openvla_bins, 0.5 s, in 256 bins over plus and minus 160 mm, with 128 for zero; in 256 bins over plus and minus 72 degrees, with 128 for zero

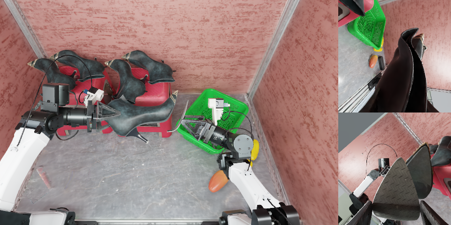R 52 25 650, -91 -42 -1, 6 -16 99, 65. L -178 17 661, 94 3 35, 31 -53 -79, 47. Camera 891, 1 -63 -78

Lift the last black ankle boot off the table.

128 128 128 128 128 128 163 129 128 128 128 128 128 3
